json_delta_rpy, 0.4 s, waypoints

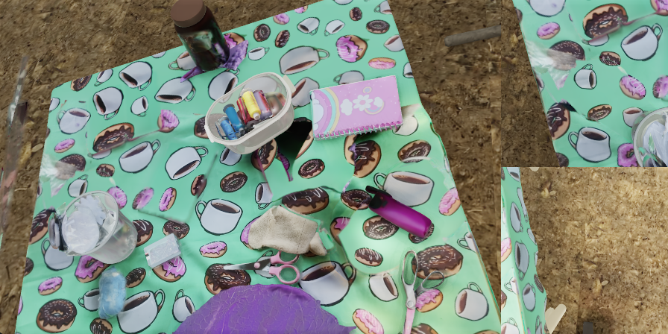R 289 -379 276, 46 5 -89, 8 -100 -2, 73. L 278 449 310, 47 1 -88, -1 -100 -1, 93. Camera -1 -204 724, 45 35 -82, 17 -94 -30

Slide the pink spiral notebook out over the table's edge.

{"right": {"position": {"x": 49.9, "y": 111.3, "z": -46.9}, "rotation": {"roll": 0.6, "pitch": -8.3, "yaw": 0.9}, "grip": 0.46}}
